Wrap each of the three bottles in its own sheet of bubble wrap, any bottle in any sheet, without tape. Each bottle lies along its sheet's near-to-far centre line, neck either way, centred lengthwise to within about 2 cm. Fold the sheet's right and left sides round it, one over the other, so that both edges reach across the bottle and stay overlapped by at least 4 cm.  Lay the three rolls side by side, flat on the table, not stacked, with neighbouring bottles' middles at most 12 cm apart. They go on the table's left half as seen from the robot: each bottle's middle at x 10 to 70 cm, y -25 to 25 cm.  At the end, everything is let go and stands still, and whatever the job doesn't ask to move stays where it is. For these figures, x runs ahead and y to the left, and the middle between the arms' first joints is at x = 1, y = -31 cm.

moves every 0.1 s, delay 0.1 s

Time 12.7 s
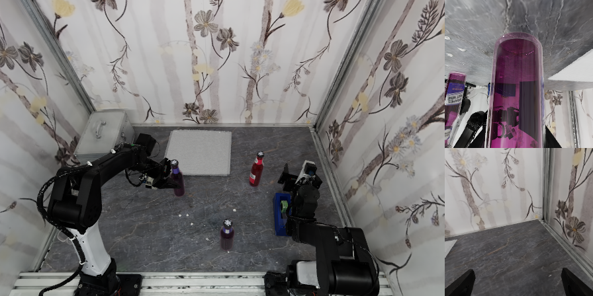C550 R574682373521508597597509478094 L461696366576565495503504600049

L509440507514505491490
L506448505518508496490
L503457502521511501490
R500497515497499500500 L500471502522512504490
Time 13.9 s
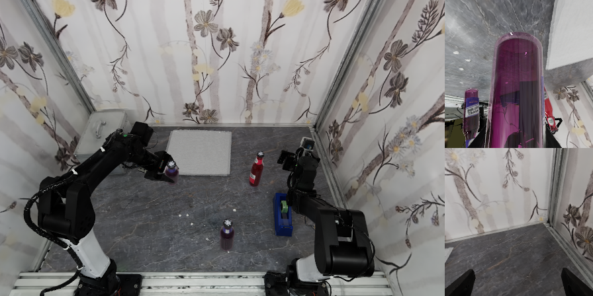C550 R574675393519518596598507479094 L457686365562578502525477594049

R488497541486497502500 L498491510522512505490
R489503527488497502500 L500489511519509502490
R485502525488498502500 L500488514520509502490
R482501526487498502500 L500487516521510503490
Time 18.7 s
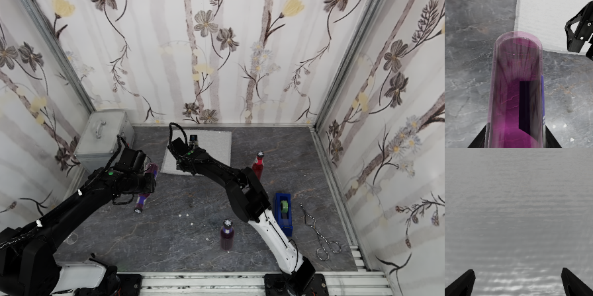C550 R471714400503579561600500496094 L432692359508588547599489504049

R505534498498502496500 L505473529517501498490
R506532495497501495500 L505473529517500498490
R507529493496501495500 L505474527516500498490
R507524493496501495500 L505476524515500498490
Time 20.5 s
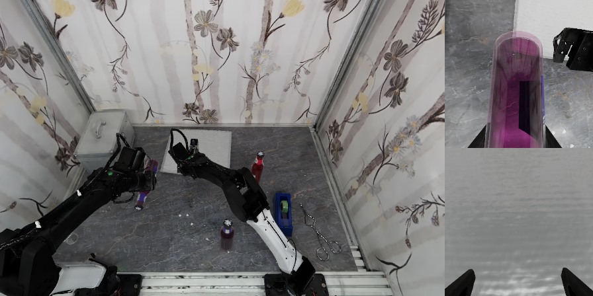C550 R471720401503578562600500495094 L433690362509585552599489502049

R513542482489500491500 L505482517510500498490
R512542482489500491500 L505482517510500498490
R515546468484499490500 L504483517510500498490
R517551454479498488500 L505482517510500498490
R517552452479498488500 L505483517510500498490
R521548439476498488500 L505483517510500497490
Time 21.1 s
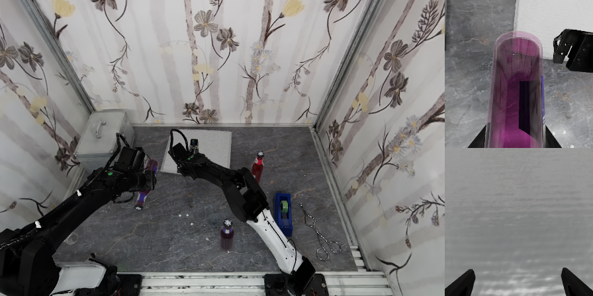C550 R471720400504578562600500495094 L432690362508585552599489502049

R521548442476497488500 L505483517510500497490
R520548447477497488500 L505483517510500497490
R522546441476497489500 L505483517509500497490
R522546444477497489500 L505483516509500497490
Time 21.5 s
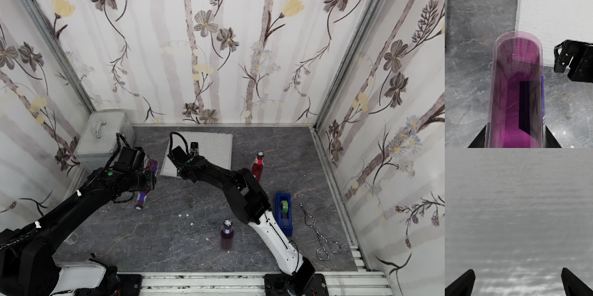C550 R472720395503580560600500495094 L432690362508585552599489502049

R521546447477497489500 L505483516509500497490
R518545455479497489500 L505483516509500498490
R522543444477497489500 L505483516509500498490
R522543444477497489500 L505483516509500497490
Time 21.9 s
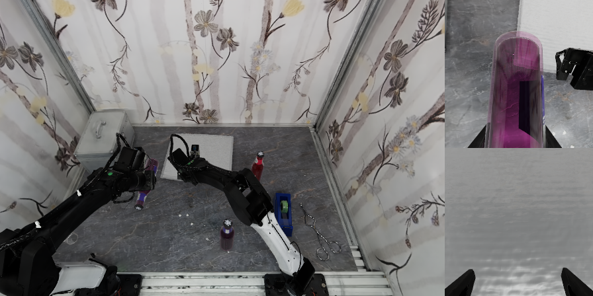C550 R473720391503581558600500495094 L432690362508585552599489502049

R524541433475496489500 L505483516509500497490
R521541442476497489500 L505483516509500497490
R521540447477497489500 L505483516509500497490
R522538441477497489500 L505483516509500497490
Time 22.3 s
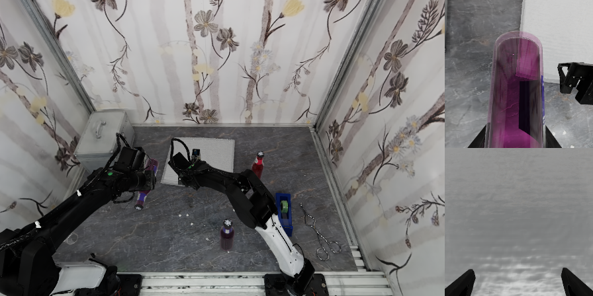C550 R474720384503584554600499496094 L432690362508585552599489502049

R526536429475497489500 L505484516509500498490
R525536432475497489500 L505485514508500498490
R522536444477497489500 L503488511506500498490
R524534443477497490500 L502491508504500499490
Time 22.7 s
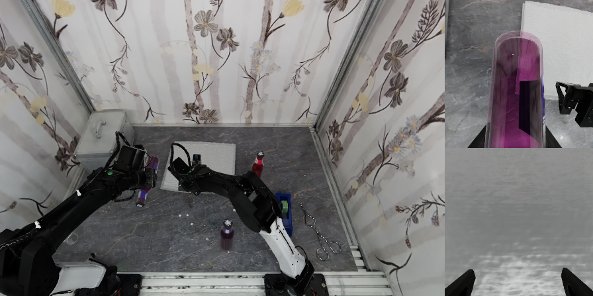C550 R475720376502587549600499497094 L433688364510582556599487502049

R528531432476497490500 L501492506504500499490
R527532435476497489500 L502492505503500499490
R523531446479498489500 L502493505503500499490
R523529445479498490500 L502493505503500499490
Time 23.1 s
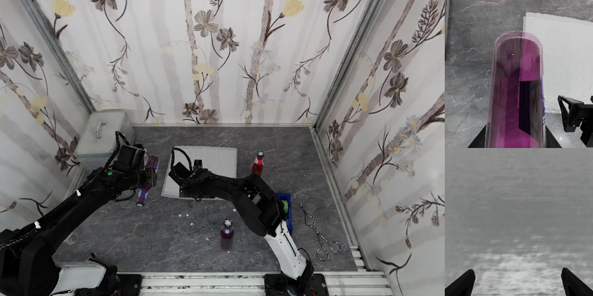C550 R477720368501590544600499499094 L433687365510582556599487502049

R528527434477498490500 L502493506503500499490
R527527436478498490500 L501493506503500500490
R523527448480498490500 L501493506503500500490
R523526452481499490500 L501493506503500499490
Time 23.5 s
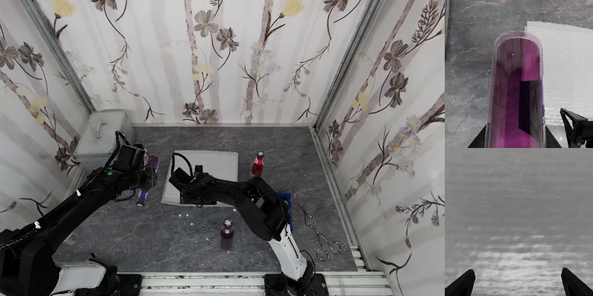C550 R478720359500592539600500500094 L433687365510582557599487502049

R525524448481499490500 L501493505503500499490
R526524445480498490500 L501494505503500500490
R525523447481498490500 L502494505503500500490
R512509474489500494500 L502493505503500500490
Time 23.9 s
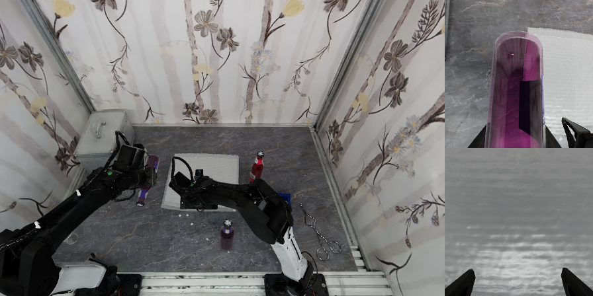C550 R479720354500593536600500501094 L433687365510582557599487502049

R501494497496501498500 L501494505503500499490
R503475500497501498500 L501494505503500499490
R506456501498501498500 L501494505503500499490
R522449497497500497500 L502493505503500499490
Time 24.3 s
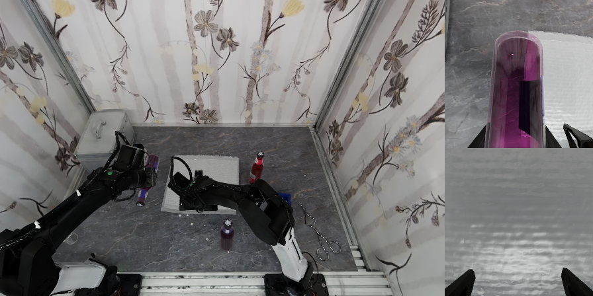C550 R478717352500594533600500502094 L433687365510582557599487502049

R540446494496500497500 L502494505503500499490
R552453491496500497500 L502494505
R555465489496499497500 L501494504
R551481484495498495500 L501494504
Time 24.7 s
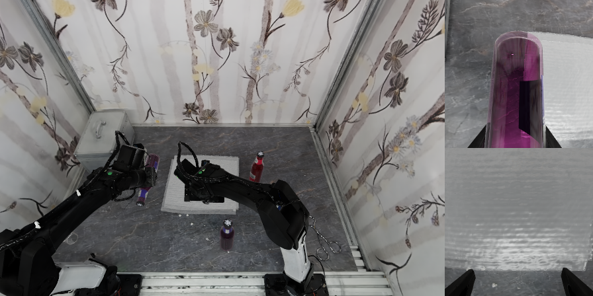C550 R489701353498594533600502499094 L433687365510582557599487502049

R547488482494497495500 L501494504
R546487483495497496500 L502495504
R544485484495497497500 L502495504
R544481485496497498500 L502495504
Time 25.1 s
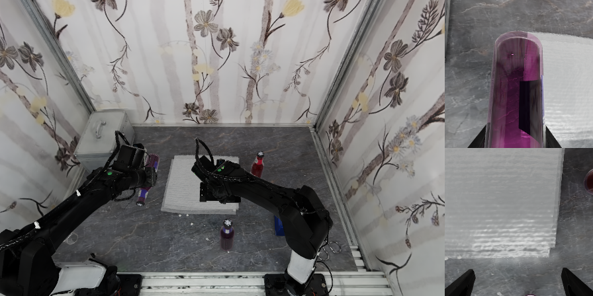C550 R501698350501596529600500499094 L433687365510581557599487502049

R544480484497497498500 L501495504
R543482483496496497500 L501495504
R543481483496496497500 L501495504
R543480483496496497500 L501496503
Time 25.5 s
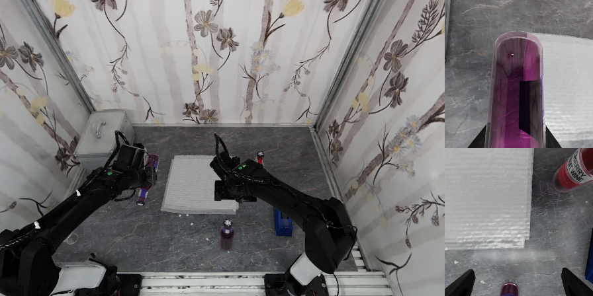C550 R515691348500596529600501499094 L434686365510581558599487502049

R542482482496497497500 L500497502
R543484480496497497500 L500498501
R542486478495496497500
R541489478495496497500
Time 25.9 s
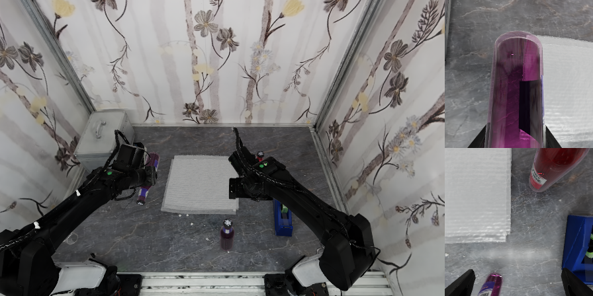C550 R527685346500596529600501498094 L434686366510580558599486501049

R529493481495496497500
R524494481495496497500
R520496483495496497500
R521496483496497498500
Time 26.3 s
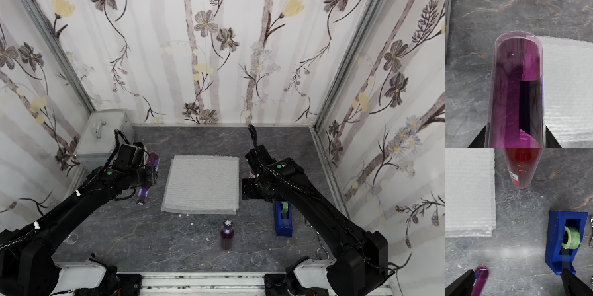C550 R535682343500596528600500499094 L434686366510580559599486501049

R520495484497498498500
R516496485497497498500
R513497486496497498500
R512498487496497498500
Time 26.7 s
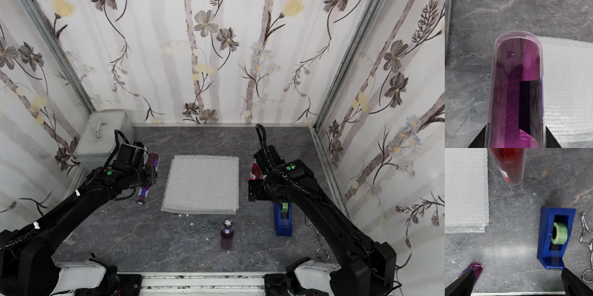C550 R539681341500596528600500499094 L434686366510580559599486501049

R512498487496498499500
R512497487497498499500
R510497487497498499500
R507499488497498499500
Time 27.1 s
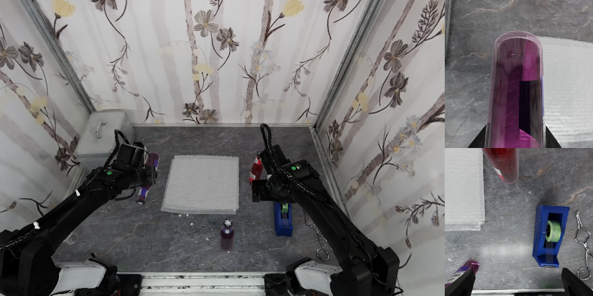C550 R542680341501596528600500499094 L434686366510580559599486501049

R505500489497498499500
R504501490497498499500
R504500491497498499500
R503500491497499499500
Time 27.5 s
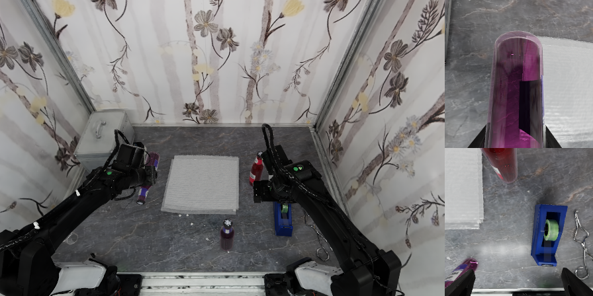C550 R543680340501596527600499500094 L434686366510580559599486501049

R503500491497499499500
R503500491497499499500
R503500491497499499500
R503500492
R503500492
R503500492
R503500492
R503500492
R502499493
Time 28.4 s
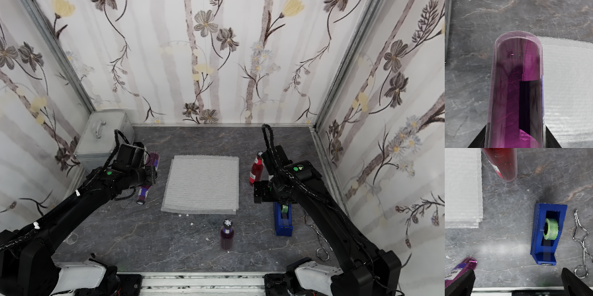C550 R543680339501597526600499500094 L434686366510580559599486501049

R502499495
R501498497
R500498498
hold
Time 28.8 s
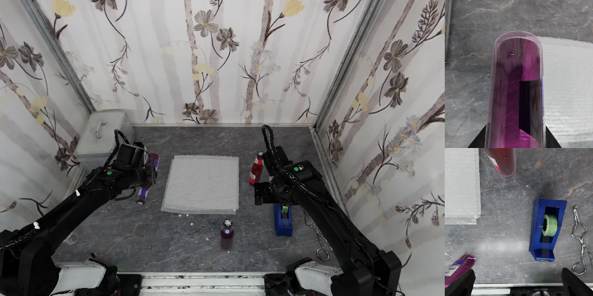C550 R543680338501597524600498501094 L434686366510580559599486501049

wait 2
L513504506500501501490
L526508513
L533511517
L539517519
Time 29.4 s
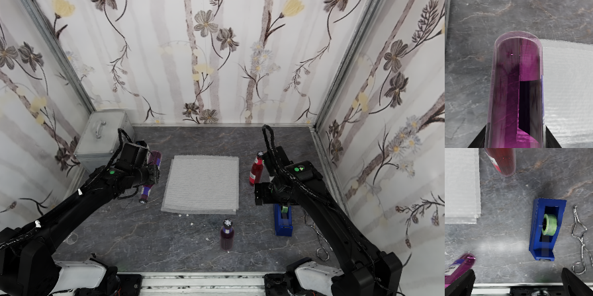C550 R544680338501597524600498501094 L440685368511579560599487499049

L537520518499499501490
L533518516
L535517516
L536516517501498501490
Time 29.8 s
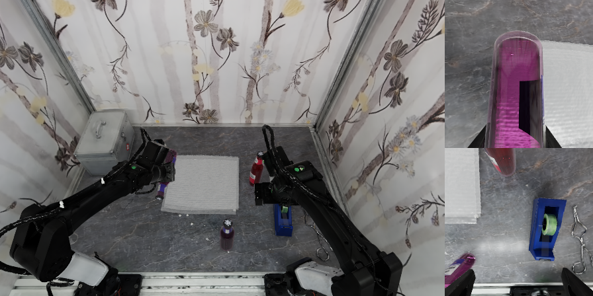C550 R544680338501597524600498501094 L451688372512580559599487497049

L534517516
L535518515
L536518514500497501490
L533517513500497502490
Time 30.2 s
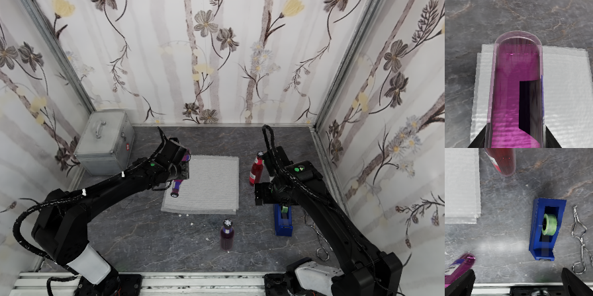C550 R544680338501597524600498501094 L463690376513579560599487496049

L534522512500497502490
L532527510500497503490
L527529509500497503490
L518540506499497503490
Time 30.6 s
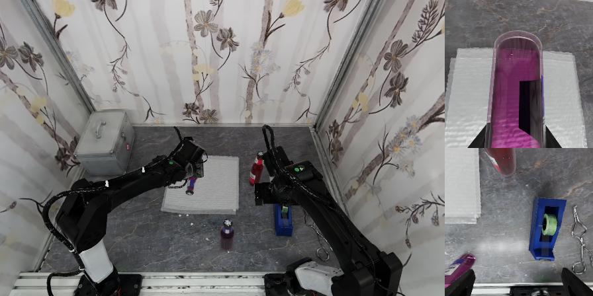C550 R544680338501597524600498501094 L476694380514578561599486495049

L511547504499497504490
L506548504499497504490
L500546502499497504490
L496544498499497504490
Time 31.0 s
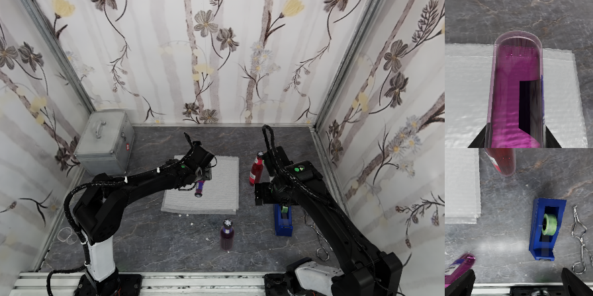C550 R544680338501597524600498501094 L482702382514577562599486495049

L493543496498498505490
L492543496498498505490
L492544495498498505490
L491544494498498505490
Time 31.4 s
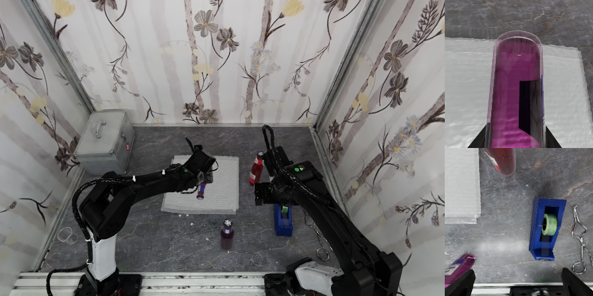C550 R544680338501597524600498501094 L483708383515577563599485495049

L490541493497498506490
L490538492496498506490
L487538486493499508490
L483539481491499509490
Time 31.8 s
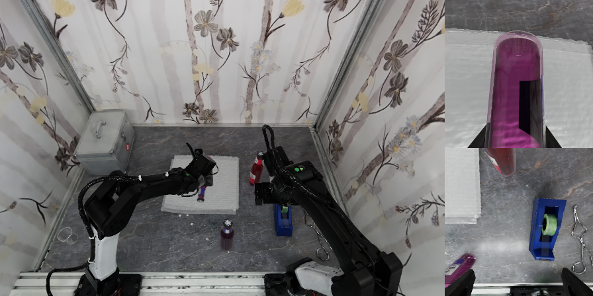C550 R544680338501597524600498501094 L483713383514577562599485496049

L481541478489500511490
L481540478489500510490
L481540477488500511490
L481540476488500511490
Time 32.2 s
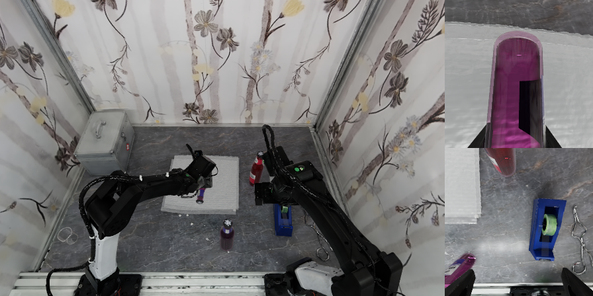C550 R544680338501597524600498501094 L482715381513579561599487496049

L481540475488500511490
L481540475488500510490
L481541475487501510490
L481541474487501511490
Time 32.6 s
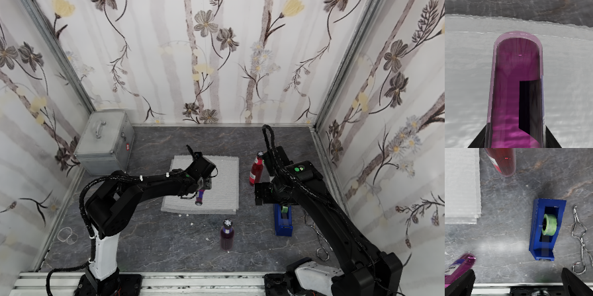C550 R544680338501597524600498501094 L481716380511580559599489496049

L480543472486501511490
L480543472486501511490
L480543472486501511490
L480543472486501511490
L480543472486501511490
L480542473486501511490
L480540474486501511490
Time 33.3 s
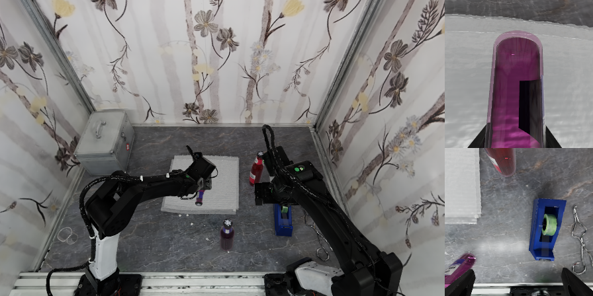C550 R544680338501597524600498501094 L481717380511579560599489496049

L481537475486500510490
L481537475486501510490
L481537475486501510490
L481537475486501510490
R500500501500500500485 L480532474485501510518
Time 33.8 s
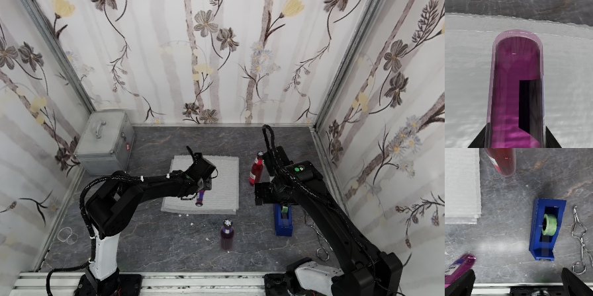C550 R544680338501597524600498501094 L481717380511579560599489496049

R500500501500500500485 L479527472484501511518
R500500500500500500492 L480511473485501511514
L482493477487500509500
L483487479488500508500
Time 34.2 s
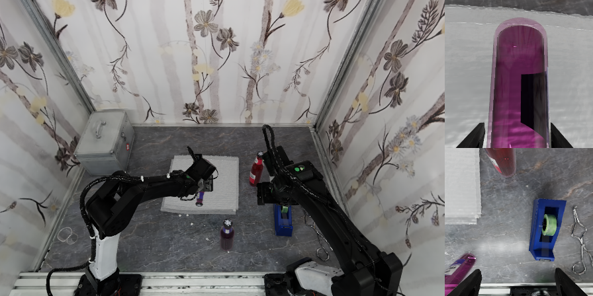C550 R544679338501597525600499501080 L479718377508583555600493496065

R487507502498500500500 L487476483490500506500
R473513504497500500500 L491464489494500504500
R464517505495500500500 L493457493496500502500
R462521510495501499500 L483460486495500502500
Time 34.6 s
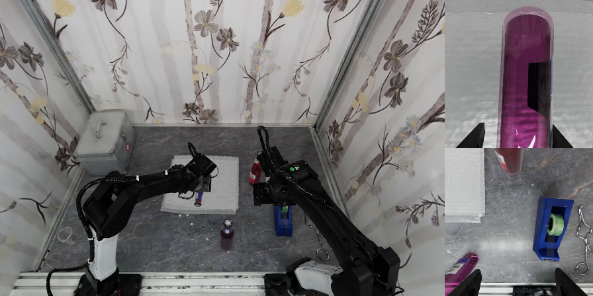C550 R537682337500598521600499504080 L478712375505587550600497496065

R464521513496504499500 L472466479492500503500
R465521515497504500500 L465474473489500504500
R467522518497505500500 L459484469487500505500
R468523520496505500500 L453493465486500506500
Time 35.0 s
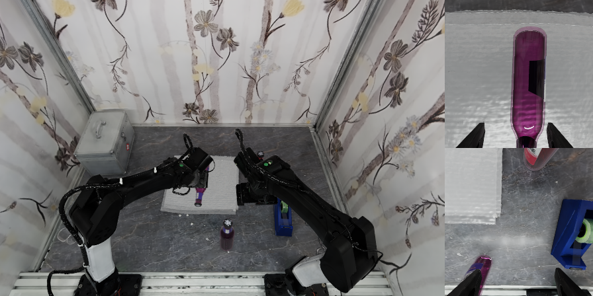C550 R526688341502599516600498504080 L473702371505588546600496496065

R468524521496505500500 L451499460484501506500
R468527522495504500500 L453499459485501505500
R470529523495504500500 L455496461486501504500
R472529523495504501500 L459495462487502503500
